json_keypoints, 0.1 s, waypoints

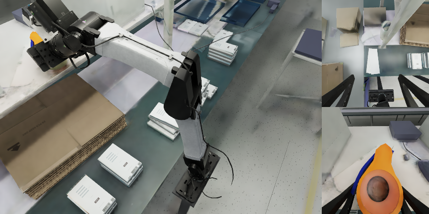R 514 -240 458, 83 0 -55, 0 -100 -1, 84. L 275 357 422, 50 -2 -87, -2 -100 1, 94. Camera -44 -4 834, 35 -53 -77, -82 -57 1
{"right": {"points": [414.3, -240.2, 524.6, 514.2, -187.9, 458.4, 514.1, -291.8, 457.8]}, "left": {"points": [215.6, 358.9, 526.5, 274.3, 299.8, 422.9, 276.3, 414.2, 422.0]}}

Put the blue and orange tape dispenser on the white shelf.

{"right": {"points": [413.5, -240.8, 522.5, 512.9, -192.6, 456.3, 513.7, -286.3, 455.6]}, "left": {"points": [215.5, 358.8, 526.6, 274.2, 299.6, 423.0, 276.3, 414.2, 422.1]}}
